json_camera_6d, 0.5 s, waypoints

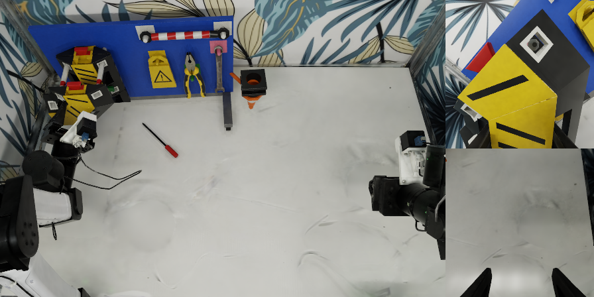R 331 76 681, 3 -12 99, 100 0 -3, 64. L -350 -90 819, 7 -93 36, 72 30 62, 52. Camera 861, -2 -48 -88
{"right": {"position": [0.331, 0.076, 0.681], "rotation": [0.001, -0.993, -0.117, 1.000, 0.004, -0.025], "gripper": 0.064}, "left": {"position": [-0.350, -0.090, 0.819], "rotation": [0.688, -0.220, -0.691, 0.722, 0.296, 0.625], "gripper": 0.052}}

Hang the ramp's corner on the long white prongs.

{"right": {"position": [0.332, 0.076, 0.681], "rotation": [-0.010, -0.994, -0.108, 1.000, -0.008, -0.025], "gripper": 0.064}, "left": {"position": [-0.350, -0.101, 0.826], "rotation": [0.693, -0.220, -0.686, 0.717, 0.304, 0.627], "gripper": 0.038}}
